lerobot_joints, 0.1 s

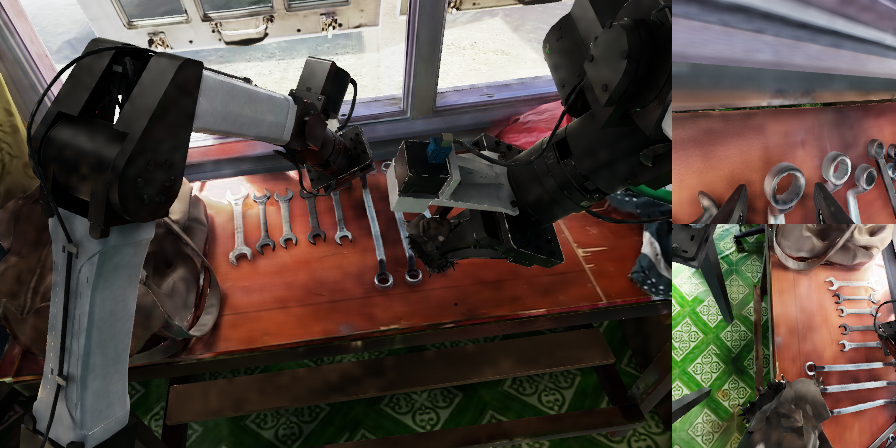R joints 12 74 72 -74 -37 -90, 219 -79 221, 6 63 -77, 95 20 23, 25. L joints -18 127 88 -14 10 -41, 514 37 25, 50 -34 -80, 20 -85 49, 44. Camera -63 -49 558, 65 15 -75, 16 -99 -6
{"right_j1.pos": 11.9, "right_j2.pos": 74.4, "right_j3.pos": 71.7, "right_j4.pos": -73.9, "right_j5.pos": -37.0, "right_j6.pos": -90.3, "right_grip.pos": 26, "left_j1.pos": -17.8, "left_j2.pos": 127.4, "left_j3.pos": 87.6, "left_j4.pos": -14.4, "left_j5.pos": 9.9, "left_j6.pos": -40.8, "left_grip.pos": 47}

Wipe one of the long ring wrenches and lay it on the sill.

{"right_j1.pos": 11.9, "right_j2.pos": 74.4, "right_j3.pos": 71.7, "right_j4.pos": -73.9, "right_j5.pos": -36.9, "right_j6.pos": -90.3, "right_grip.pos": 0, "left_j1.pos": -17.9, "left_j2.pos": 128.8, "left_j3.pos": 90.0, "left_j4.pos": -14.0, "left_j5.pos": 9.3, "left_j6.pos": -41.0, "left_grip.pos": 46}
